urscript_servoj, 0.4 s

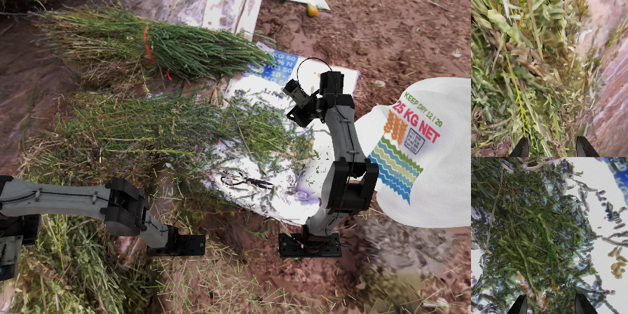R joints -4 93 84 -49 -28 -44, 408 -180 211, 50 43 -75, 72 -69 7, 39. L joints 92 93 110 -87 -13 -101, -49 558 281, -24 32 -92, -22 90 37, 39. Camera -190 10 976, 48 1 -88, 0 -100 -2
servoj([-0.0720, 1.6241, 1.4708, -0.8609, -0.4916, -0.7614]) # right
rq_move(147) # right
servoj([1.6070, 1.6168, 1.9138, -1.5245, -0.2288, -1.7705]) # left
rq_move(147) # left

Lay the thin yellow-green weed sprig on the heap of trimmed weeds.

rq_move(145) # right
servoj([1.6011, 1.6264, 1.9101, -1.5255, -0.2388, -1.7588]) # left
rq_move(144) # left
